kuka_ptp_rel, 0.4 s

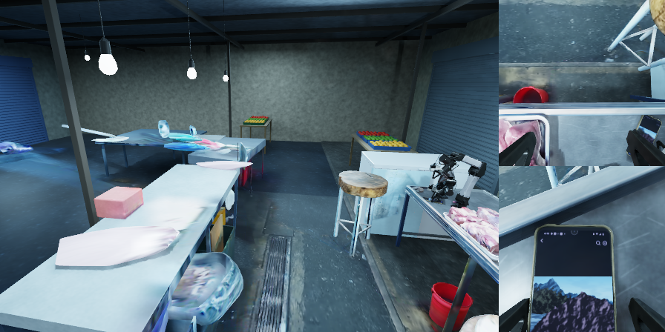R joints 74 93 43 -48 34 102, 142 -14 16, 49 -27 -83, -44 -90 3, 92. L joints 12 76 98 -84 8 11, 274 226 303, 47 -2 -88, 0 -100 2, 92. Camera 1486 2550 1082, 17 -94 -30, -98 -18 0

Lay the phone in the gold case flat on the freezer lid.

R: PTP_REL {A1 0.92, A2 -0.33, A3 0.44, A4 -3.41, A5 1.64, A6 1.61}
